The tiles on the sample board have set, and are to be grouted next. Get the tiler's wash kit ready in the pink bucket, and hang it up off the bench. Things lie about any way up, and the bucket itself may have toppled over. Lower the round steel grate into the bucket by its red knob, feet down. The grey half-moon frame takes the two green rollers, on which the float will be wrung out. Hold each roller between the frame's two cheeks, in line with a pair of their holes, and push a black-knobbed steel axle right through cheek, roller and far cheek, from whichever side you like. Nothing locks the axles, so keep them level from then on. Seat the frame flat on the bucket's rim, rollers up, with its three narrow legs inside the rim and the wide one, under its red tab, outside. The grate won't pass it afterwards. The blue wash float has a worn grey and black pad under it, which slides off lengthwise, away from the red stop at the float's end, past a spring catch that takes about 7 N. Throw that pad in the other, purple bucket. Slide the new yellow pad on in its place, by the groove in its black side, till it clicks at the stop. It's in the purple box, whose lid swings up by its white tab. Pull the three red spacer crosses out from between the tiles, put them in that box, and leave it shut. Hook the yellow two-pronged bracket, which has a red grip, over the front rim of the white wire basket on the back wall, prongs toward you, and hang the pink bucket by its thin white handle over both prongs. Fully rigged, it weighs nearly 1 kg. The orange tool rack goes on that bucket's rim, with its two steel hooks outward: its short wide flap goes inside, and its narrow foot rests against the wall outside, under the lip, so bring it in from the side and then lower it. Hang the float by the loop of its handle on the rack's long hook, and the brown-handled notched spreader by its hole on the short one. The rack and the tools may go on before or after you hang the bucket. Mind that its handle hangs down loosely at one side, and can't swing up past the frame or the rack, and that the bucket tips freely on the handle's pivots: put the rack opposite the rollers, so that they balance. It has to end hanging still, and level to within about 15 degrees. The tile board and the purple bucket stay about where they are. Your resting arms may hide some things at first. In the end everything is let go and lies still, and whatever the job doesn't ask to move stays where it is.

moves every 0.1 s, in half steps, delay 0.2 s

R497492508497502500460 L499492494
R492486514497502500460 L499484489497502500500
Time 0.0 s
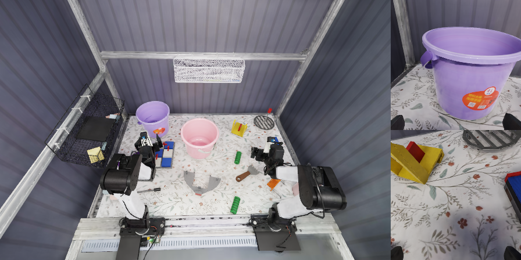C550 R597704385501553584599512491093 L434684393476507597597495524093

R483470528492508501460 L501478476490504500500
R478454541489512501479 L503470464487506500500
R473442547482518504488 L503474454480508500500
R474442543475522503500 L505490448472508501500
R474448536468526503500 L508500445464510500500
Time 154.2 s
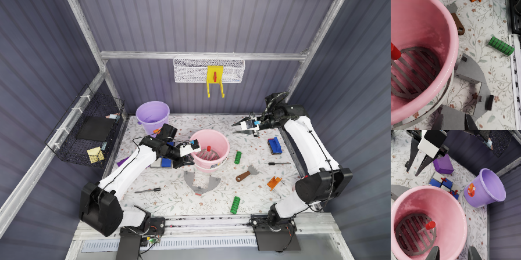C550 R542635365411544509479443579027 L498672342573568505512494401020

L490530461509526479500
L490530461509524479500
L488536460510526477500
L483552454506524479500
L484554452504524478500
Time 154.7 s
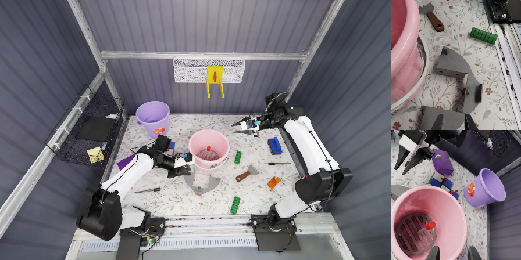C550 R542635365411544509479443579027 L495682335579561496497497400020

L491550457503522480500
L493542464502520481500
L502532468504516482500
L508524473504512485500
L513520474500508487500
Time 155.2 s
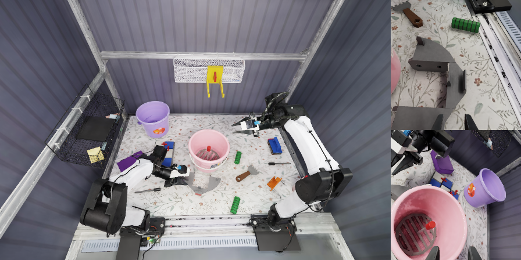C550 R542635365411544509479443579027 L492694327582555486483500401020

L510512480499506489500
L515508481496504492500
L516506482495504493500
L518506481492502494500
L516506482492500494500
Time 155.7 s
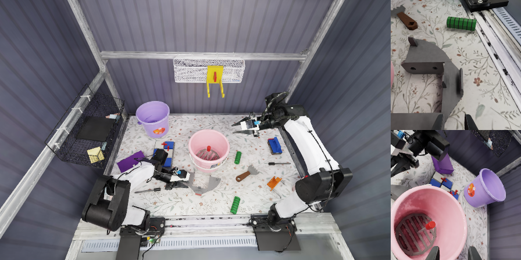C550 R542635365411544509479443579027 L493697326584553486480505402020

L514506483489500494500
L514506483488498496500
L510502485488498496500
L505502484488498496500
L501500486490500497500
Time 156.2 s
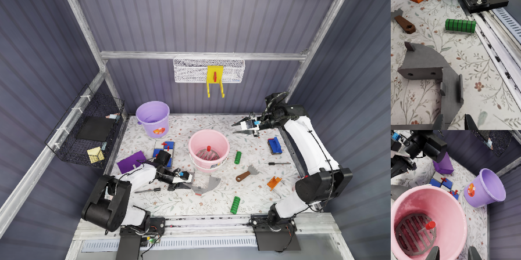C550 R542635365411544509479443579027 L496698325584552485479506402020

L501500486490500497500
L501500483490500497500
L500500484490500497500
L501500483488500499500
L501500483488500499500
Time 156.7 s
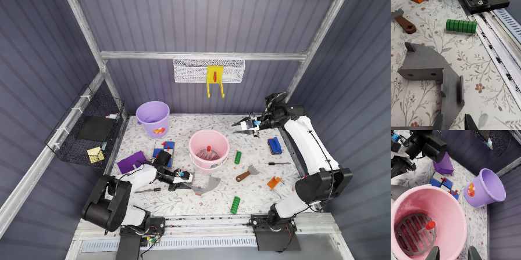C550 R542635365411544509479443579027 L496698325584552486480506402020

L501500483488500499500
L500500484490500497500
L500500484490500497500
L500500484490500497500
L500500484490500497500
L500500484490500497500
L500500484490500497500
L500500484491500498500
L500500487493500499500
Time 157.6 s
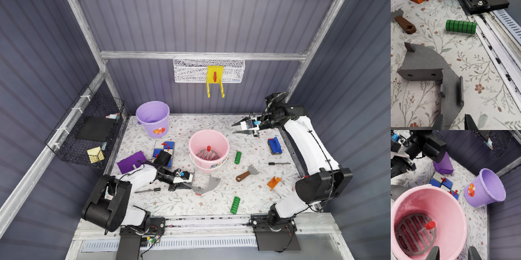C550 R542635365411544509479443579027 L496698325585551485480505402020

L499500492
L501498493
L501498493
L503504492
L509508492
L520516490
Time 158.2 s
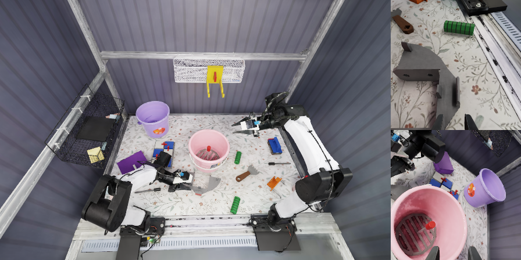C550 R542635365411544509479443579027 L496699324585550484480502402020

L529522492497502500500
L534526496
L533526500
L522518507
L521514512504494501500
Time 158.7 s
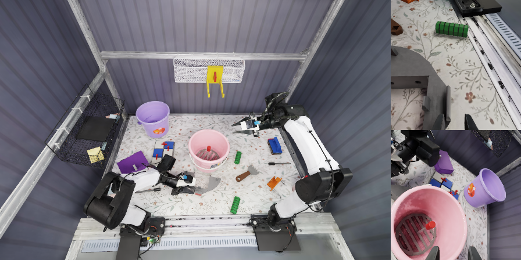C550 R542635365411544509479443579027 L501702320585549480477499403020

L520514513506494502500
L515516510505496504500
L514514511505496504500
L513514513505494504500
L513514510505496504500
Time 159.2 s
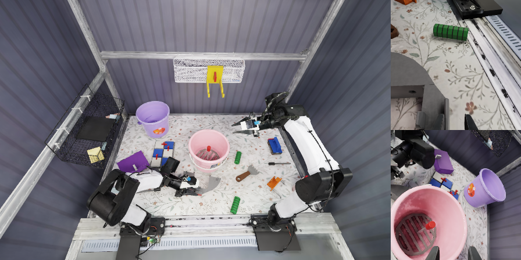C550 R542635365411544509479443579027 L505704319585548479477498403020

L511514509506496505500
L513514510506496505500
L511514509506496505500
L507514511505494504500
L503510510505494504500
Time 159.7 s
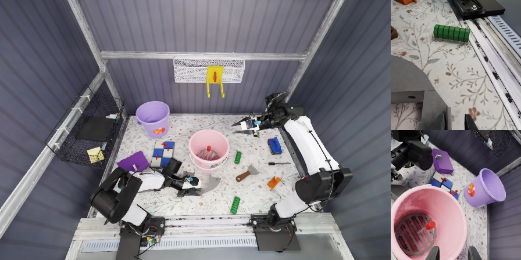C550 R542635365411544509479443579027 L507705319585548479477498403020

L501508511505494504500
L501508511506496505500
L500508510508496503500
L500508510508496503500
L500508510505496504500
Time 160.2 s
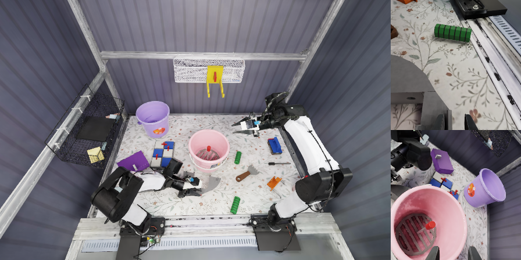C550 R542635365411544509479443579027 L508706319585548480478498402020

L500506510505498504500
L500506510505498504500
L500506510505498504500
L500504510505496504500
L501504511505496504500
L501504511506498502500
L501504511508498503500
L500504510508498503500
L501504511508498503500
L501504511505498504500
L501504511506498502500
L501504511506498502500
L501504511506498502500
L501504511506498502500
L501504511506498502500
L501502511508498503500
L503500510506498502500
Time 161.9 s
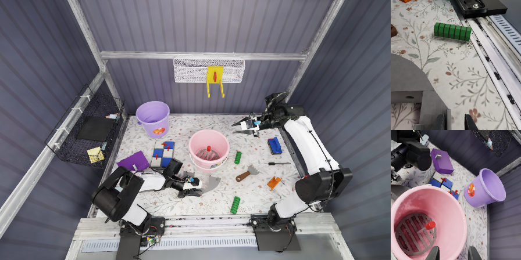C550 R542635365411544509479443579027 L508707319585548480478498402020

L501500508506498502500
L502498507
L503496505
L502496504
L502496504
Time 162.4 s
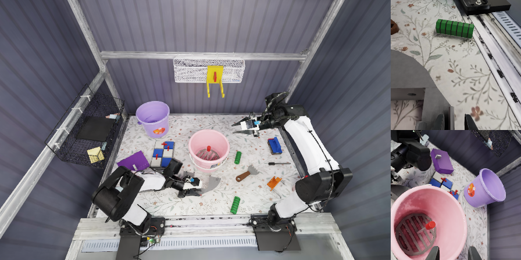C550 R542635365411544509479443579027 L508707320585550481479498402020

L502496504
R499496504498502503520 L502496504504500498480
R497492508497502508520 L502496504504500498480
R493482515488506516511 L507478508507502495495
R490472520480508525500 L510462510508502493500
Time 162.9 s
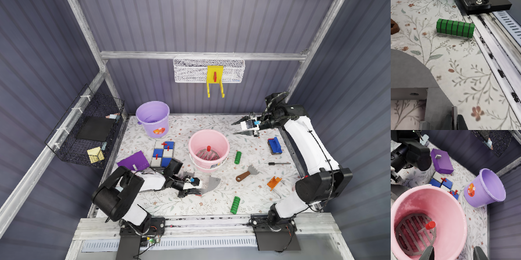C550 R542635365411544509480443579041 L508707320585550482479499402005

R486460522473510535500 L509440507508502493500
R484452523469510539500 L508420506508502493500
R484452520468508538500 L506406489503500492496
R486448517470508538500 L503404474498500493496
R489458511478504531500 L500428467494500495496
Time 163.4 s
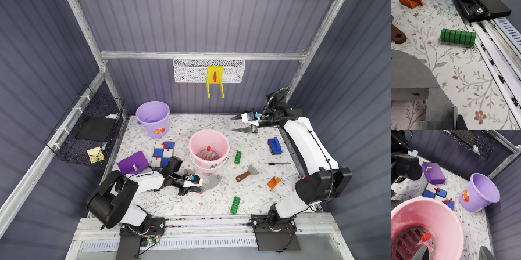C550 R540630370405531510495453588047 L509698322586548484479504402005

R490466510482504526500 L499432459487498495496
R490472513484502523500 L498432450482496494496
R490478513486502522500 L498424440482494491496
R491480511487502520500 L497418439480494487496
R491482508491502518500 L496424441475492486496
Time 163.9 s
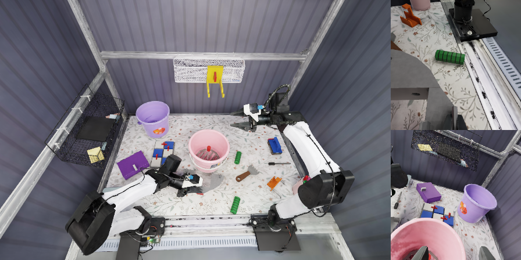C550 R538626371402519512504465593047 L509686314588545483480501402005

R491482505492500517500 L496428444471490488496
R492482504497500513500 L498450460478492493496
R492484504499500512500 L501442473479490488496
R493488502499500512500 L501434483478488486496
R493492499497500510500 L503412480479488478496
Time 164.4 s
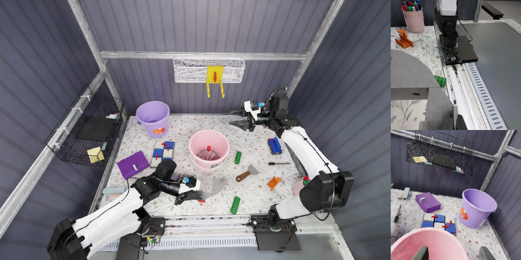C550 R538625374401511513510474596047 L509672303592534481483490402005

R493492499499500507500 L504420485489490479496
R494490501502500507500 L505410494484488475496
R496490499502500507500 L506398502477486471496
R496494499 L506402505481488472496
R496498499500498503500 L505390517480486467496
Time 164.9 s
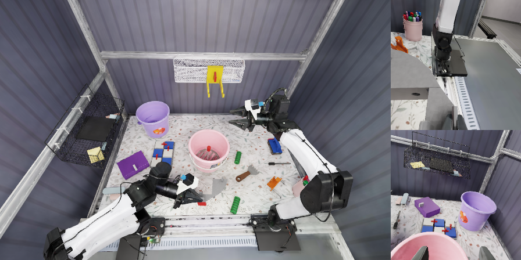C550 R538625375401507514512477597047 L509662299595524482488474404005

R494500501500498503500 L503382528477484461496
R496502499 L501374541473480456496
R496502499 L499374550472480455496
R496504499 L497382556470482454496
R496504499 L497390559470484454496
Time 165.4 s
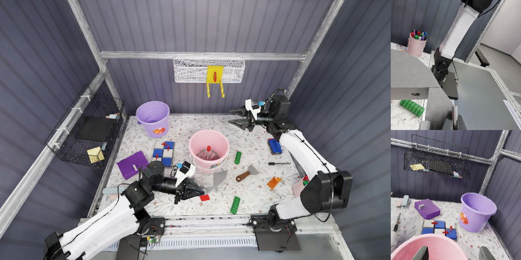C550 R537625375401506514512479597047 L510648305599506490494456410005

R496504499 L496402563469484453496
R496502499 L492406562469484453496
R496500499 L488406564470482451496
R496498499 L484404569471480449496
L480400568475478447496
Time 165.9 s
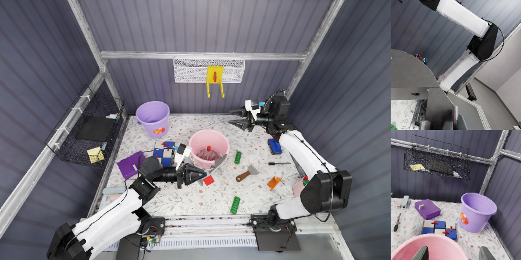C550 R537625375401506514513478597047 L512639318599488501493433426005

L477404571475478447496
L474406571474476446496
L472406572474476446496
L471404569474476446496
L470402568475476445496
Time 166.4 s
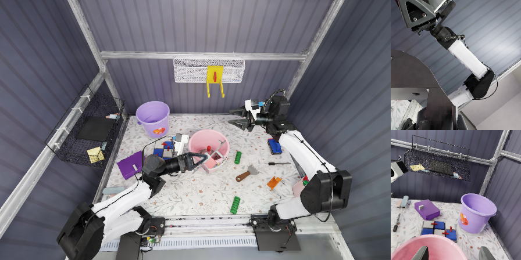C550 R537625375401505514512478597047 L513634331595473517487419443005

L469404565476476446496
L468410564475476447496
L466416560478476450496
L469420552479478453496
L473428545481480457496
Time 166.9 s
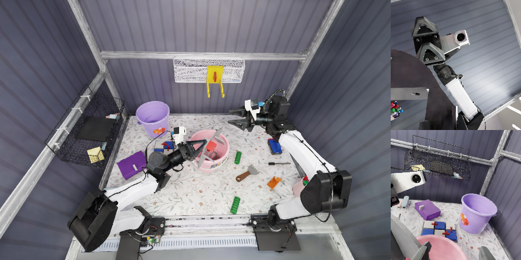C550 R537625375401505514512478597047 L512628346584461537476411462005

L474434540481482460496
L473438537484484462496
L473444535484484465496
L477446530486486466496
L477448526487486467496
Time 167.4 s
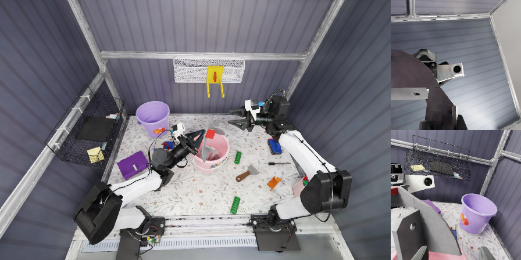C550 R537625375401505514512478597047 L510625355573457553465410475005

L480450525488488470496
L480454525488488473496
L479454524488488473496
L480456522488488473496
L481458521490490474496
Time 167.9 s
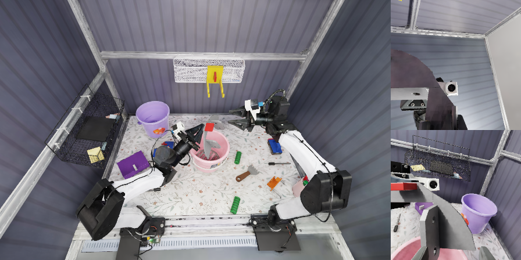C550 R537625375401505514512478597047 L509623361565456562456412483005

L482458519491490475496
L483458512496492479496
L484458510496492479496
L484458508496494479496
L485458506498494480496
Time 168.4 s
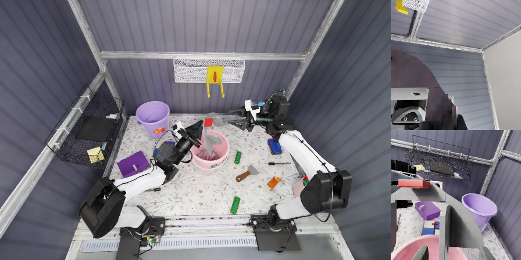C550 R537625375401505513512478597047 L508622365558458570451414489005

L486458505499494482496
L489462501502494484496
L488464499505496487496
L487464497507496488496
L487460495507498488496
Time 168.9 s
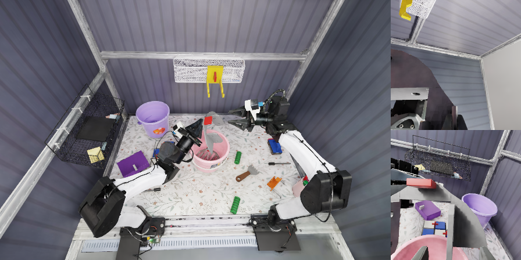C550 R537625375401505513512478597047 L508622367555460573448415492005

L487460495507498488496
L487458495507498488496
L485458493507496488496
L485456493508496486496
L485456493508496486496
L485454493510498487496
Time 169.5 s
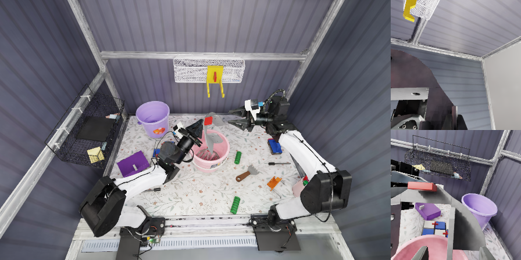C550 R537625375401505513512478597047 L508623368555461574449414493005

L486454492510498487496
L486454492510498487496
L485454493508498486496
L485454493508498486496
L485454493508496486496
L500500500500500500496
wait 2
L495488496
L493482492505500494496
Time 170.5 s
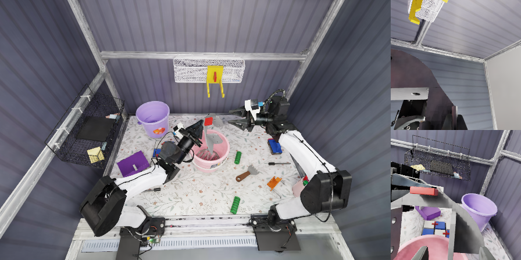C550 R537625375401505514512478597047 L509626369556464575451413496005

L494486495504500495496
L498494499501500498496
L500498500
hold
L497494498
L497488495
L495486493
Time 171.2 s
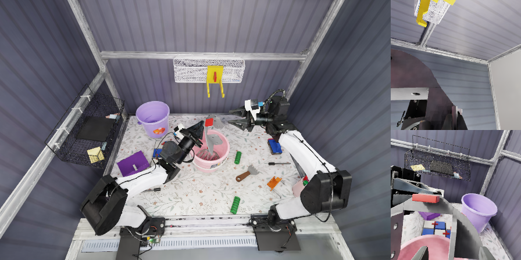C550 R537625375401505514512478597047 L509627369556466575452413497005

L495486493
L495486493
L495486493
L495486493
L497486495
L497484495
L497484495
L497484495
L494484495
L497484495
L497484495
L497484495
L497484495
L497484495
L497486495
L495488496
L497490498
L497494498
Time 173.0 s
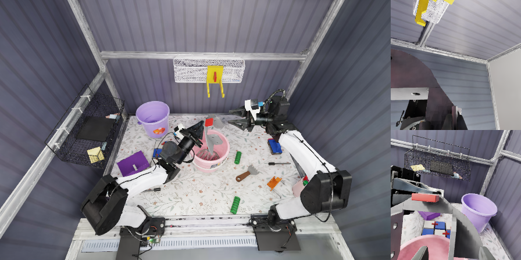C550 R537625375401505514512478597047 L509627369556465575451413496005

L497494498
L497494498
L498494499
L498494499
L498494499
L497494498
L497494498
L497494498
L497494498
L497490498
L495486496
L491474495505498494496
L488468493506498492496
L489468494506498492496
L488464493507498491496
L487462495507498491496
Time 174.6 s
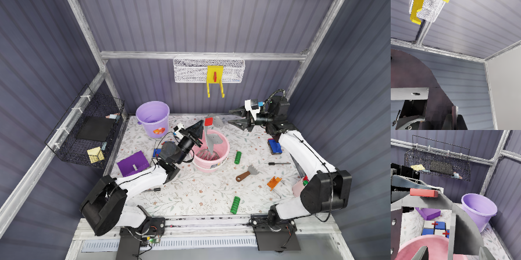C550 R537625375401505514512478597047 L509625369556463574450414495005

L487462495509498489496
L487460495509496489496
L485460496507496488496
L487460497506496489496
L490464497506498489496
